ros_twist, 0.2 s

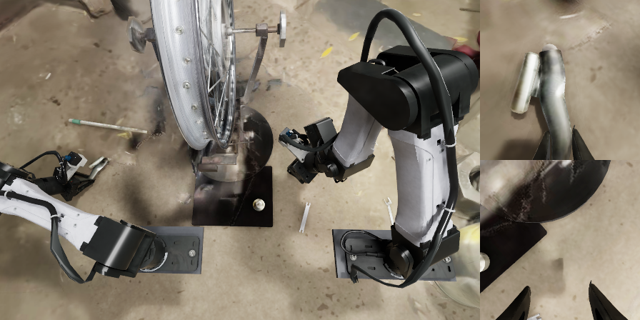R 259 -89 106, 29 33 -90, 75 -67 -1, 57. L 234 597 20, 41 -42 -81, -64 -76 6, 19. Camera -14 27 857, 36 7 -93, 2 -100 -6

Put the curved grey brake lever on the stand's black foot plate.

right_twist: {linear: {x: 0.000, y: 0.000, z: 0.000}, angular: {x: 0.00, y: 0.00, z: 0.00}}
right_gripper: {position: 0.058}
left_twist: {linear: {x: -0.010, y: -0.171, z: 0.086}, angular: {x: -0.01, y: 0.02, z: -0.18}}
left_gripper: {position: 0.000}
